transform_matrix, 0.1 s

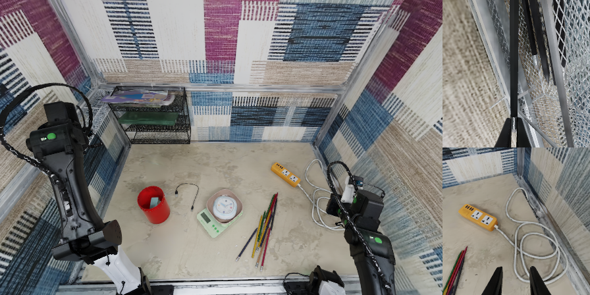R 257 -394 236, 79 -29 -55, -34 -94 0, 28. L 303 558 415, 15 83 -55, -30 -49 -82, 5. Camera -70 57 872, 67 -4 -74, -3 -100 2
right matrix: 0.513 -0.342 0.787 0.257 -0.189 -0.940 -0.285 -0.394 0.837 -0.003 -0.547 0.236; gripper: 0.028
left matrix: 0.941 -0.305 0.148 0.303 -0.288 -0.486 0.825 0.558 -0.179 -0.819 -0.545 0.415; gripper: 0.005

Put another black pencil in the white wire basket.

right matrix: 0.513 -0.342 0.787 0.257 -0.189 -0.940 -0.285 -0.394 0.837 -0.003 -0.547 0.235; gripper: 0.029
left matrix: 0.953 -0.271 0.134 0.326 -0.255 -0.487 0.835 0.559 -0.161 -0.830 -0.533 0.406; gripper: 0.000
